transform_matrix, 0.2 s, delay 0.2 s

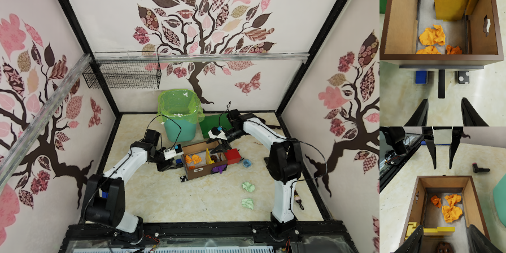R 348 -42 168, -22 83 -51, 97 26 0, 59. L 293 150 112, 16 -55 -82, -97 -26 -1, 42. Camera -124 62 889, 64 0 -76, -2 -100 -1
right matrix: -0.134 0.966 -0.222 0.348 0.490 0.260 0.832 -0.042 0.861 0.002 -0.508 0.168; gripper: 0.059
left matrix: 0.202 -0.967 0.157 0.293 -0.792 -0.255 -0.554 0.150 0.576 -0.012 -0.817 0.112; gripper: 0.042

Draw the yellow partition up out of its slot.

right matrix: -0.128 0.968 -0.216 0.347 0.499 0.251 0.829 -0.035 0.857 -0.002 -0.516 0.144; gripper: 0.058
left matrix: 0.202 -0.967 0.157 0.293 -0.792 -0.255 -0.555 0.150 0.576 -0.012 -0.817 0.112
